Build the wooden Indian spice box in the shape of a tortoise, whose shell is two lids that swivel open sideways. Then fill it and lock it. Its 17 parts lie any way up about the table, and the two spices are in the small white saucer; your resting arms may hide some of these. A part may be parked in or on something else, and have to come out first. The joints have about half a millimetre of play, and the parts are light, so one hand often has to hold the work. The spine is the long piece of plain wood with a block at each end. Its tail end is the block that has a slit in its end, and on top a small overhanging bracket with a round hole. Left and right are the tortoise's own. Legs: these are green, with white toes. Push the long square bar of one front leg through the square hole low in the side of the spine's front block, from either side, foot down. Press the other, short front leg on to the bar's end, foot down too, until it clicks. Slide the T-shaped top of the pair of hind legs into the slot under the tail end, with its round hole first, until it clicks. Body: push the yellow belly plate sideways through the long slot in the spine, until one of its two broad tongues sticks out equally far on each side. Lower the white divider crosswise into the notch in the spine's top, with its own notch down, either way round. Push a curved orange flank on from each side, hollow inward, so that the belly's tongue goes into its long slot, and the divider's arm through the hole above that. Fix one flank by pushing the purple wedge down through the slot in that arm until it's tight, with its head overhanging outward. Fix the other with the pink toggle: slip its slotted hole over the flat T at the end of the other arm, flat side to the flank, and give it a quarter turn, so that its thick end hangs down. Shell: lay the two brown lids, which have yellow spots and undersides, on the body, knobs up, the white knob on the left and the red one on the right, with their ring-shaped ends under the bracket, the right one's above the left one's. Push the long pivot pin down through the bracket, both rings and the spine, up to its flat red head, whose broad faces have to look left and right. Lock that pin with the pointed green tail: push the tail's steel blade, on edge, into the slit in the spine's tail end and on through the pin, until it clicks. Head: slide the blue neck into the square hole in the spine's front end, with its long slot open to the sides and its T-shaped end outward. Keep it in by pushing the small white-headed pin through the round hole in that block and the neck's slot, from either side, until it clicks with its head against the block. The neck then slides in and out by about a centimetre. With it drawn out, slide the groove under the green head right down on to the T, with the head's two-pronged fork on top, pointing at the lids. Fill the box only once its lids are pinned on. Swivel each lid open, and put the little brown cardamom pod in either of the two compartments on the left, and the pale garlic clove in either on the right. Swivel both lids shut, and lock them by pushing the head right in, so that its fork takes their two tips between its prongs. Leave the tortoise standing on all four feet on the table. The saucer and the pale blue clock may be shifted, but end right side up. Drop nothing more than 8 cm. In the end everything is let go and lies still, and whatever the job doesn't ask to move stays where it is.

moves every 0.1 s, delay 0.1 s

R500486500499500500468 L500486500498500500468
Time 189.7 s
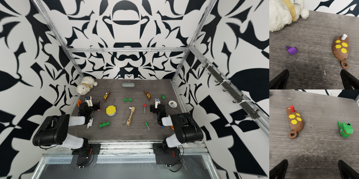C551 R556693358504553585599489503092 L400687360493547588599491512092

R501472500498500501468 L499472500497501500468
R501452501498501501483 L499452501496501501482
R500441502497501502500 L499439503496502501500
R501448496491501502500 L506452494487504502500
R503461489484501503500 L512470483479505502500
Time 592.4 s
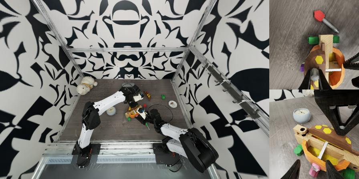C551 R505681326421543544549500587046 L500675345522597512550499414012

L500499503
L501499503
L501499503
L501499503
L501499503
L501499502
L501499502
L501499502
L501498503
L500498503501498498490
L500497503501497498490
L500497503502497498490
L502497501501498498490
L505497498501499497490
L507497495500499497490
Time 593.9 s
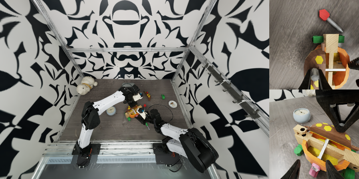C551 R505681326421543544549500587046 L498675347520597514553502415012

L509497492500500497490
L510497490500500497490
L510498490
L510497491500501497490
L510497492500501497490
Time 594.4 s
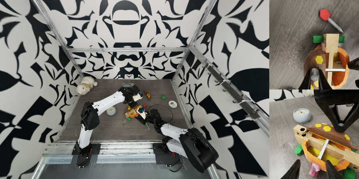C551 R505681326421543544549500587046 L498675346521597516554502416012

L508498493499501497490
L508498493499501497490
L508498493499501497490
L507497493499501497490
L507498494
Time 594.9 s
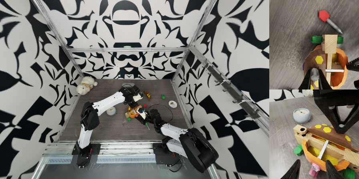C551 R505681326421543544549500587046 L499675346521596516555502416012

L505498496
L503499498
hold
hold
hold
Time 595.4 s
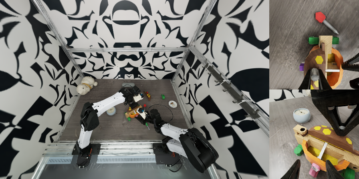C551 R505681326421543544549500587046 L500674345523596515554500416012

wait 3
L500501500
L500503500
L501504500
L501504499
L501503500
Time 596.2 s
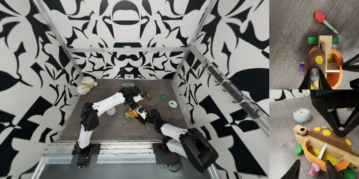C551 R505681326421543544549500587046 L500675344523596515554500416012

L501502500
L501503500
L501503500
L501503500
L501503500
L501503500
L501502500
L501502500
L501502500
L501502500
L501502500
L501502500
L502500499
L503499498
L503499498
L503499498
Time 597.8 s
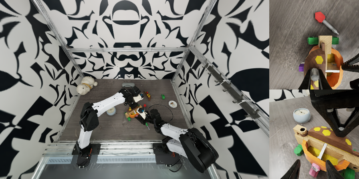C551 R505681326421543544549500587046 L500675344523596516554501416012

L503499499
L503500499
L503501499
L501502501
L499502503
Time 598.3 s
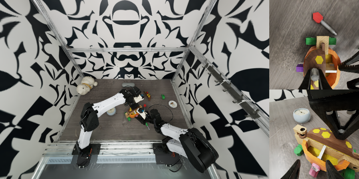C551 R505681326421543544549500587046 L502675343523596515554500416012

L498502504
L498503503
L498502503
L498502503
L498503502
L499502501
L499502501
L499502501
L499502500
L499502500
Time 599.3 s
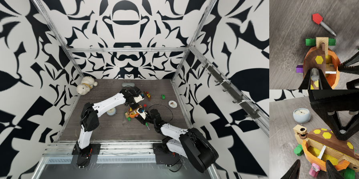C551 R505681326421543544549500587046 L502675343524596515554500416012

L499502500
L499502500
L498502500
L499502500
L499502500
L497500502
L495498503
L495498503
L495498503
L496499501
L497500501
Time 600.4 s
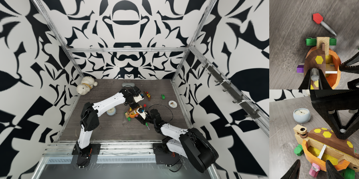C551 R505681326421543544549500587046 L502675344524596515554499416012

L498501500
L498502500
L498502500
L498502500
L498502500
L498502500
L498502499
L498502499
L498502499
L498502499
L499502499
L498501499
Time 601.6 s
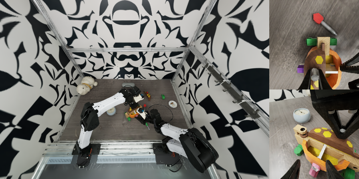C551 R505681326421543544549500587046 L501675344524596515553500415012

L498501499
L498501499
L498501499
L498501499
L498501499499500501522
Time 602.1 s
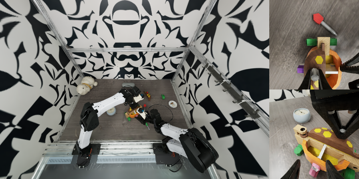C551 R505681326421543544549500587046 L501675344525596515553500415011

L498501499499500501522
L499500499499500501518
L501498499
L502498498
L502498498
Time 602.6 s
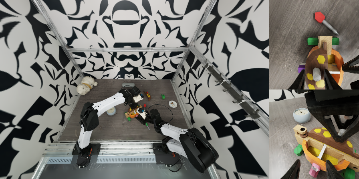C551 R505681326421543544549500587046 L501676344524596515554500416032

L498484496
L496469495
L498471497
L496468497505500492520
L492466495508499487520
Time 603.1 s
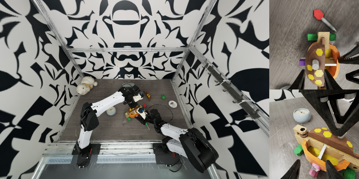C551 R505681326421543544549500587046 L499672343521597513554499416041

R508489497 L488465493512499480511
R516478493 L493460498517498473500
R516471505497503498500 L497465500519499470500
R513474519493505495500 L501471501519499470500
R507485525489505493500 L505475503518500473500
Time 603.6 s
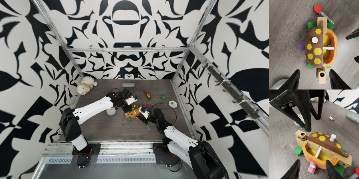C551 R509672327421540547551498586046 L488668335534592521555498417052

R507494529487507491500 L504476502517500474500
R508500531486508490500 L503475501518500474500
R509499537486510490500 L499476497518500474500
R511497541488511489500 L497478495518501474500
R513497542488511489500 L497479494518501473500
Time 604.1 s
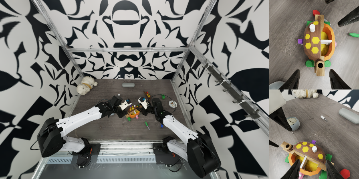C551 R509664342430553548558504581046 L481671329552579533555498416052

R514499541487512489500 L496481493518501474500
R517502541487512488492 L496488492518501474500
R518505540486512488492 L497493492519502475500
R519508537486512488500 L497495493518502476500
R521512537486512488500 L507495501516501480500
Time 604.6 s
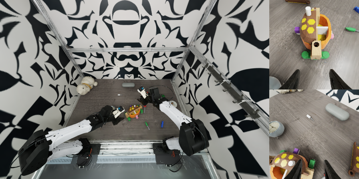C551 R513661360442566549569506572038 L473681320564566540554498416052

R523514536485512487500 L516492510514501482500
R523515533486512488500 L522490514513501485500
R526518531485512488500 L518486512510501487500
R528522530484512487500 L514479509509501488500
R527523527485511488500 L512474508509501489500
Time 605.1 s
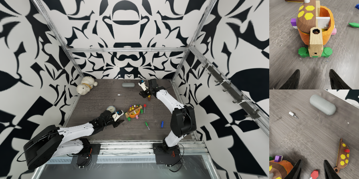C551 R519663376457578545577506563038 L474686322568559544554500416052

R529527525485511488500 L511477505507501490500
R531531522484512487500 L509480503506501491500
R530530521485511488500 L508482503506501492500
R531532519485511488500 L507484502505501493500
R531532513485510488500 L506486502504501494500
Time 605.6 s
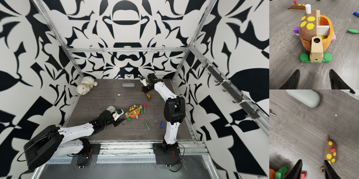C551 R526670387471587539584504554038 L476684323571554546554500416052

R529530510486509489500 L505489501503501496500
R526527507487508490500 L502493501502501498500
R522525502489507492500 L501498500
R518523500491506493500
R515522499492505494500
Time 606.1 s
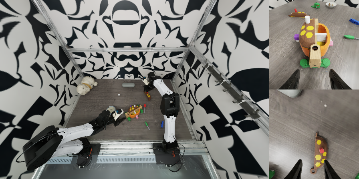C551 R534678392483594530588501547038 L477681323574549546553500415052

R513519501493504495500
R513518502494504496500
R513517501494504496500
R513517501494504496500
R511517501494504496500
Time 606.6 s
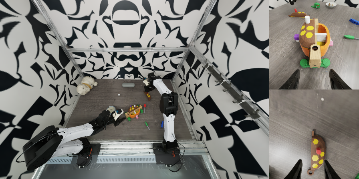C551 R536682394485595527589501545038 L477681323574549546553500415052

R510515500495503496500
R509513498495503497500
R508511497496503497500
R508510498496503498500
R508510498496503498500
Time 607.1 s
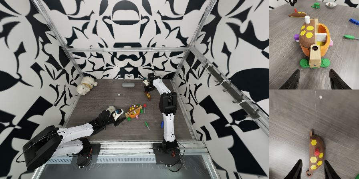C551 R536683394487596526589500545038 L477681323574549546553500415052

R508510498496503498500
R507509498497502498500
R504507498498501498500
R501503499
hold
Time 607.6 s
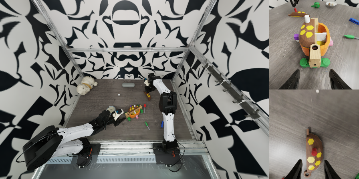C551 R538685394489597524590500543038 L477681323574550546553500415052

hold
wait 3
R499504501 L503501502
R499507502499500500500 L506503504
R497511503 L509504506
R496512504 L512501509
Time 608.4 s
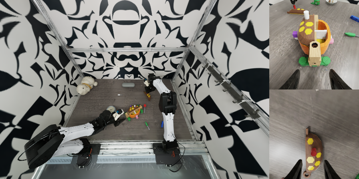C551 R538688394490597522591500542038 L477684323572553544553499415052

R496510505 L513497511503499497500
R497508506 L514494512504498496500
R497505506 L511492510504498496500
R497505505 L510492510503498496500
R497507504 L509493510503498496500
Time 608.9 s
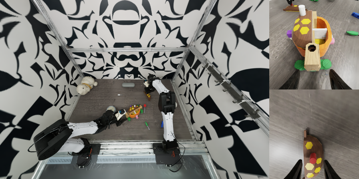C551 R538691395490597522591500542038 L481686324573553544552500414052

R497508504 L510494509502498496500
R497507502 L510495509502498496500
R497505501 L510495509502498496500
R497503500 L510495509502498496500
R498503500 L508494508502498497500
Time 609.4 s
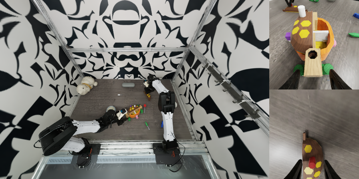C551 R538692396490597523591500542038 L483688326573553544552500414052

R498503500 L506492506502498497500
R498503500 L504491505502498496500
R498503499 L503493505502498497500
R498503499 L503493504502498497500
R498502499 L502494504502498497500
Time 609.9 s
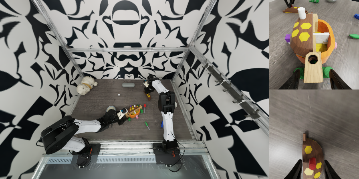C551 R538693396490597523591500542038 L484687327573552545552500415052

L502495503501499497500
L501496502
R501500500500499500461 L501499501500500499460
R501500500500499500461 L500500500500500500460
R501500500500500500484 L500501500500500500466
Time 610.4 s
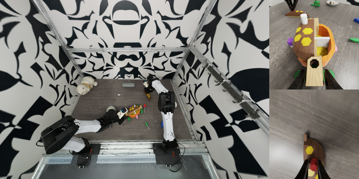C551 R537693396490597523591500542011 L485686328574549546553500415026

R501500500500500500489 L499501500500500501475
R501500500500500500489 L499501500500500501475
R501500500500500500489 L500501500500500500475
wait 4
R500486499 L499499501
R500472499 L498497502
R500460492498505501490 L497497504
R499451486498511501490 L496497505
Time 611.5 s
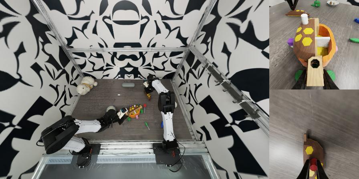C551 R537690395490597522591500542011 L485686328574549546553500415026

R500459482496512501490 L496497505
R495459473495517501490 L495497507
R489451471497520502490 L494497508
R483449467499524501490 L493497510
R480450464499526501490 L493497511
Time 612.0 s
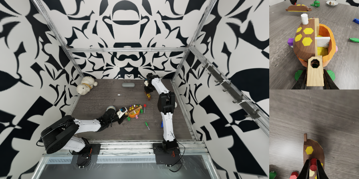C551 R535682387493599515597503524011 L484686329575549545552498415026

R481458461499528500490 L493497512
R482465461498529500490 L493497512
R485470460498530499490 L493497512
R485470461500530499490 L493497512
R487470460501530498490 L493497512
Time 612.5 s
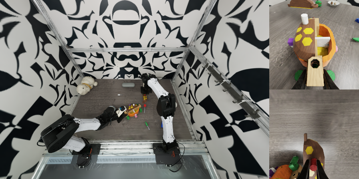C551 R525675373499599510600502494011 L482686331575549544552498415026

R488469461502530498490 L493497512
R490470461503531497490 L493499510
R492472461504531497490 L495501509
R494474460504531497490 L496501507
R495475460505531496490 L496501507
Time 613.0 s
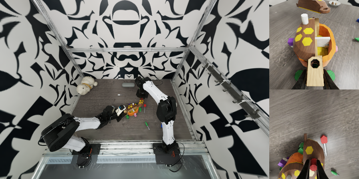C551 R519671360505599509594498466011 L481686333575549544552498414026

R497476460506531496490 L496501506
R498478460507530496490 L495501506
R498481461507530496490 L496501506
R498483463508530496490 L496501506
R495489467509529496490 L496501506
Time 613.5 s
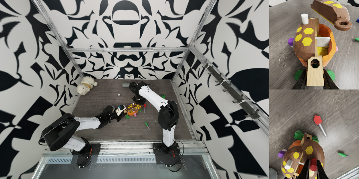C551 R513668343513599508576495436011 L481686333576549544551498414026

R494493471509525496490 L496501505
R495494477509522497490 L496501504
R499491485508517498490 L497501502
R500492494508514499490 L497501501
R501492500508510499490 L498501501
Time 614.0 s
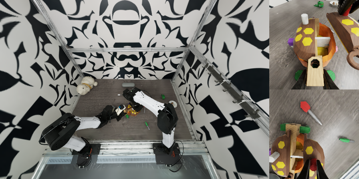C551 R508672334520598509560495420011 L480686334575549545552499414026

R501494502507507499490
R500496502506505499490
R500497502505504498490
R500498501504504498490
R500500501503503497490
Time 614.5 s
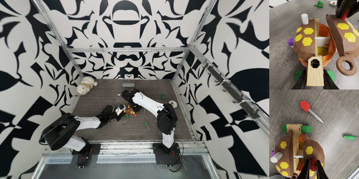C551 R506672334518598512555500417011 L480686334575549545552499414026

R502501501502503497490
R503500501502502497490
R504497501502501497490
R505496500502501497490
R506496499502501496490
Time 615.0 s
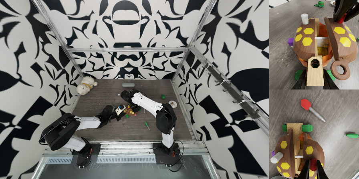C551 R505674335518598512554500416011 L480686334575549545552499415026

R506496499502501496490
R505496499501501497490
R505497499
R504497499
R502497499
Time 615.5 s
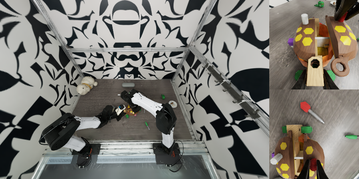C551 R506673335521597513553500415011 L480686335575549545552499415026

R501498500
R500498501
R499498501
R499498501
R499498501
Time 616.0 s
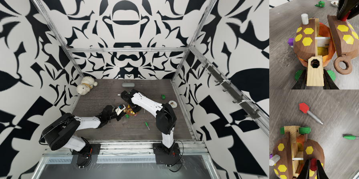C551 R506673335522597513553499415011 L480686335574549546553500415026

R499498501
R499498501
R499498501
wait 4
R499502502
R499504505501501500490
R497506507502501501490
R496508508
R496508507
R498508506
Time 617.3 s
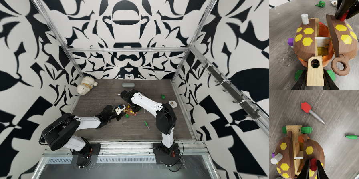C551 R505673336520597515553502415011 L480686335574549546553500415026

R498508506
R498508507
R497508509
R496507510
R496506510
